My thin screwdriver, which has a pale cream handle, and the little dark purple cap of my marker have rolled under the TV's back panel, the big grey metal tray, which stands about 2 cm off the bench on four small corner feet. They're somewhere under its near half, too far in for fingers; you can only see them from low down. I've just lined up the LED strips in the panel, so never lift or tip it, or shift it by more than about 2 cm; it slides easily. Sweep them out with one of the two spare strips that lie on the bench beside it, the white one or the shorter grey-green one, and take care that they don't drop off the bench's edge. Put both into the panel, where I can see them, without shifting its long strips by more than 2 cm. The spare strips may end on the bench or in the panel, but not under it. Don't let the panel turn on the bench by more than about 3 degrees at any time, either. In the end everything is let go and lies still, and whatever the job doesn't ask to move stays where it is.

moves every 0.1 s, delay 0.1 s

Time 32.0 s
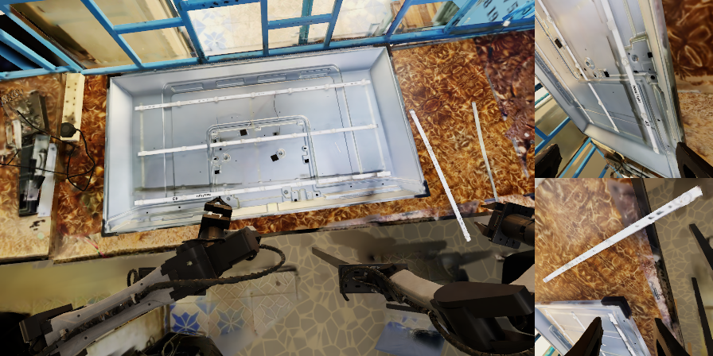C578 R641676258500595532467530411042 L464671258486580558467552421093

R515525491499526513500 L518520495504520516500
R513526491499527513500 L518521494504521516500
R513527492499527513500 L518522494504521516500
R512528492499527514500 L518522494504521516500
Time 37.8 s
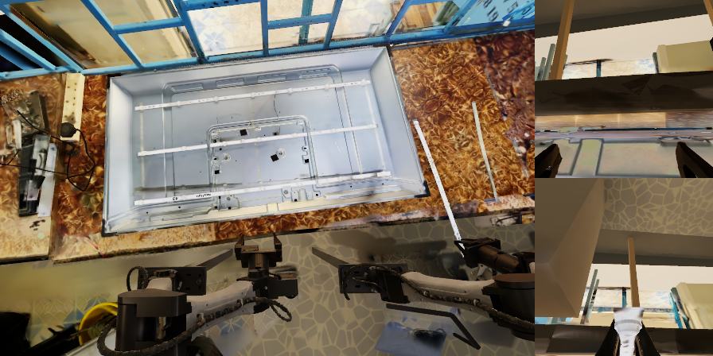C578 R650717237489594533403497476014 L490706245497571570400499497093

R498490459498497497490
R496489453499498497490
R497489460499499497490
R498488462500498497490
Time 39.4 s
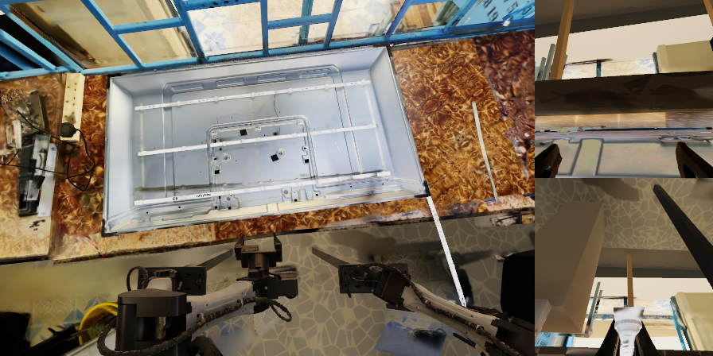C578 R645714187493595531402499481014 L490706245497571570400499497093

R483495465501496500490
R479495460501496500490
R483495466
R479495472500493500490
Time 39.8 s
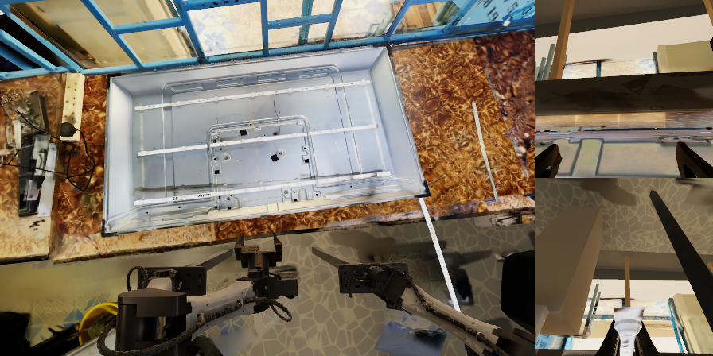C578 R640714177493595530402499480014 L490706245497571570400499497093

R474495477500488500490
R480495496499482499490
R486494513498478499490
R486493528498482498490
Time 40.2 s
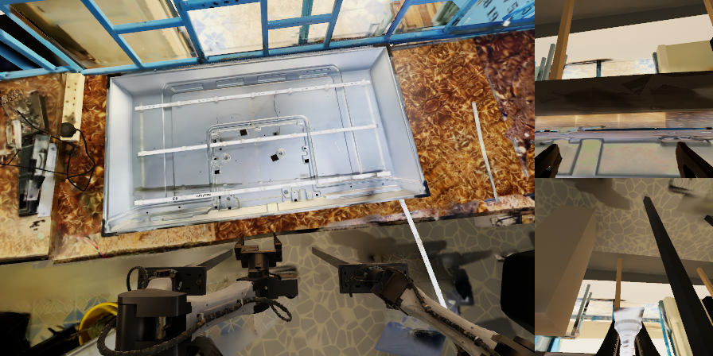C578 R632716175487595530405497468014 L490706245497571570400499497093

R489489532497486496490
R486488530496492495490
R492490517496496495490
R494492519497499495490
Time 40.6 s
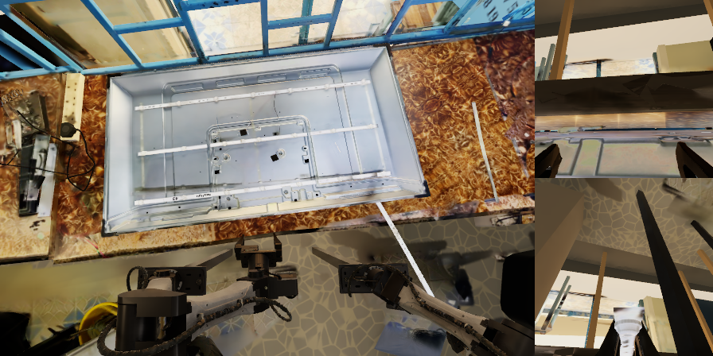C578 R627714187484595527410497456014 L490706245497571570400499497093

R496494523497501496490
R493494533498501496490
R497493526498502496490
R498493526498504496490
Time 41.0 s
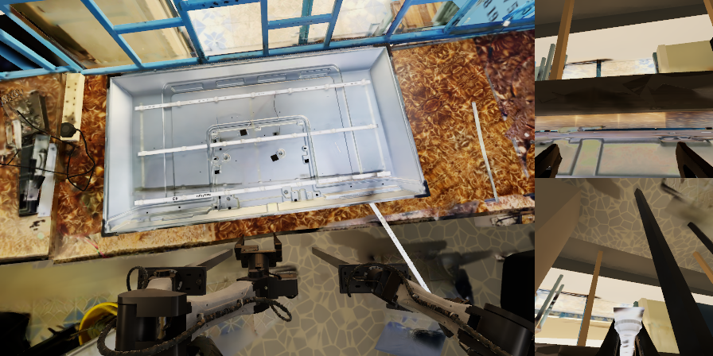C578 R621714198483596524413497452014 L490706245497571570400499497093

R498494529499505496490
R494494537500504496490
R498494528500504496490
R498494528500505496490
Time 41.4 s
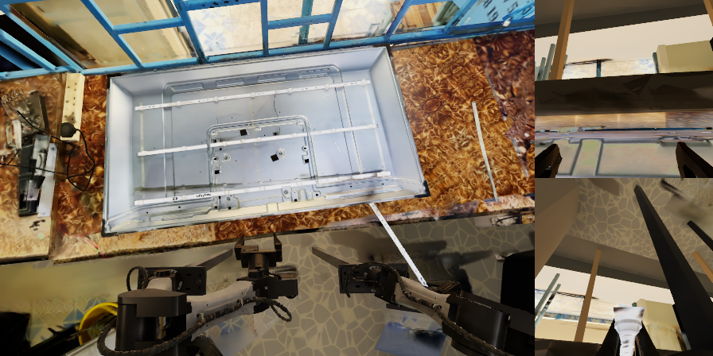C578 R617713209483596522413496451014 L490706245497571570400499497093

R497495530501506497490
R493496536501505497490
R491495538501506497490
R490495539501507497490
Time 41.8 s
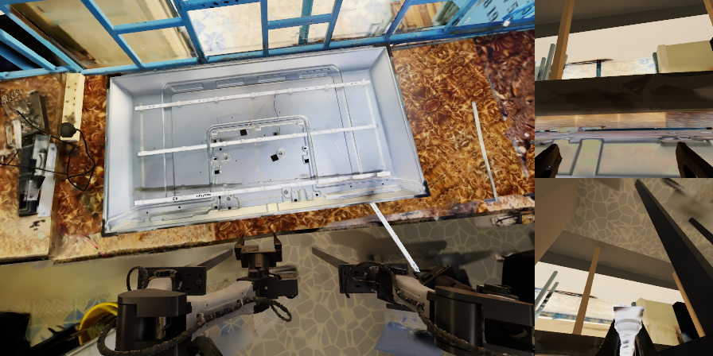C578 R611713219483596521414496450014 L490706245497571570400499497093

R494495531501508497490
R494496531501508497490
R493496534501508498490
R496496527502507498490
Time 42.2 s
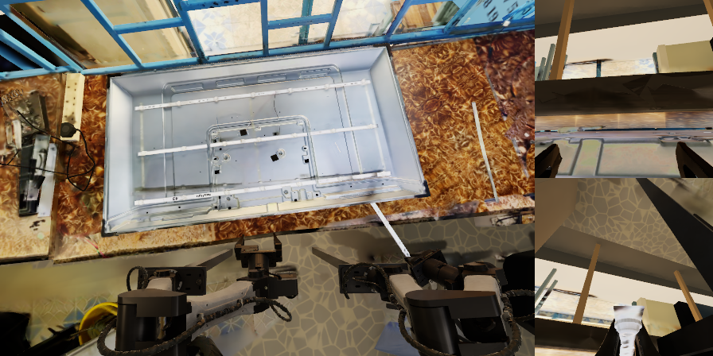C578 R606713229484596521414497449014 L490706245497571570400499497093

R496496528502508498490
R494496530502509498490
R489496536502506498490
R490496536502508498490
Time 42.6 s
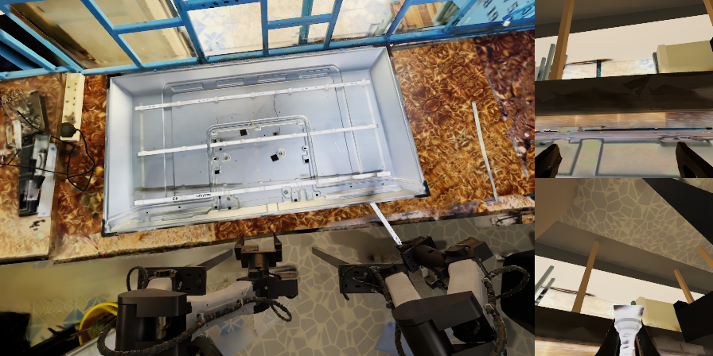C578 R600713239484597520415497448014 L490706245497571570400499497093

R498499525502510499490
R504502515502510499490
R508501506502509498529
R508500504502506498529
